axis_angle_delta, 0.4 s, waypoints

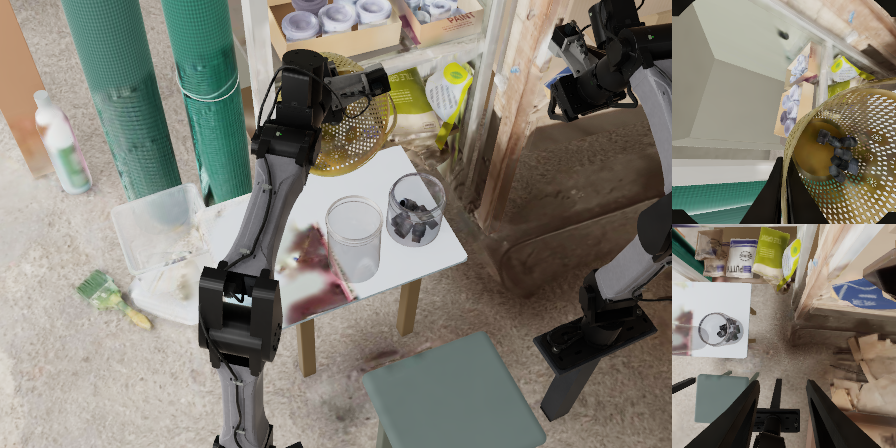R 277 -374 635, 45 1 -89, -1 -100 -2, 50. L 442 -12 722, 75 -62 -25, -40 -11 -91, 5. Camera -409 373 1566, 54 -25 -80, -42 -91 0

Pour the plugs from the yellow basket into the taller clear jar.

right position: 0.0 0.0 0.0; rotation: -0.44 -0.65 0.62 0.1; gripper: 5.0
left position: -5.6 0.1 -1.8; rotation: -0.15 -0.99 -0.01 12.6; gripper: 0.0
